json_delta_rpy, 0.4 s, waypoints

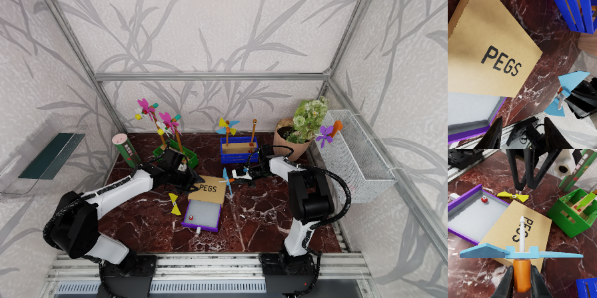R 313 -102 133, -4 89 -46, 93 20 31, 17. L 283 46 147, 19 -64 -75, 43 -63 65, 42. Camera -134 -61 878, 65 0 -76, -1 -100 0

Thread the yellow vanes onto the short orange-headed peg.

{"right": {"position": {"x": 0.2, "y": 0.2, "z": 0.3}, "rotation": {"roll": 0.3, "pitch": 0.3, "yaw": 0.3}, "grip": 0.00}, "left": {"position": {"x": -49.6, "y": 70.3, "z": -30.0}, "rotation": {"roll": 18.0, "pitch": 15.0, "yaw": 1.1}, "grip": 0.54}}
